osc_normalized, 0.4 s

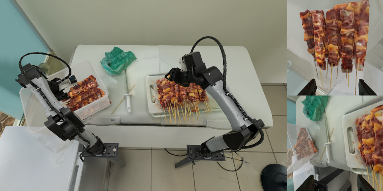R 315 -86 294, 43 51 -75, -1 -83 -56, 61. L 256 475 236, 31 -14 -94, -84 -51 -20, 61. Camera -151 34 973, 47 3 -88, 3 -100 -2

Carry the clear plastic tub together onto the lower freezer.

[0.022, 0.280, -0.037, 0.211, 0.020, -0.010, -0.29, -0.230, -0.172, -0.017, -0.009, -0.007, -0.012, -0.29]
